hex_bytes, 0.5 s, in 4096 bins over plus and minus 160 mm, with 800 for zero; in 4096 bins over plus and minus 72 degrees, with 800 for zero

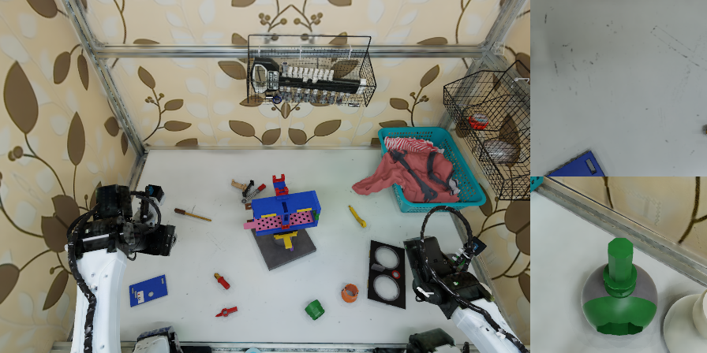R 454 744 307, 69 56 46, 55 0 -83, 37. L -271 670 360, 8 88 47, 98 1 -18, 77. Camera 893, -1 78 63, 100 2 0

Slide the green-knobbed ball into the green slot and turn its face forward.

8077FE7FA80A8007F898480280E7FC8037FE8082AE
